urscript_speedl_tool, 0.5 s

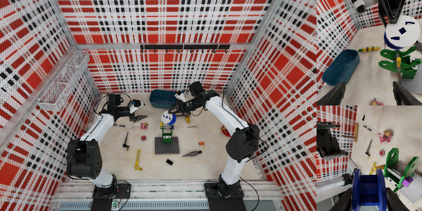R 83 643 478, -81 58 0, 56 79 25, 47. L -84 650 502, 88 33 34, 25 29 -92, 73. Camera 895, 0 77 64, 100 0 0

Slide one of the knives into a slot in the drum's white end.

speedl(in_tool([-0.034, 0.001, 0.000, 0.57, -0.11, 0.16]), a=5) # right
rq_move(160) # right
speedl(in_tool([-0.232, -0.077, -0.108, -0.37, -1.16, 0.09]), a=5) # left
rq_move(114) # left
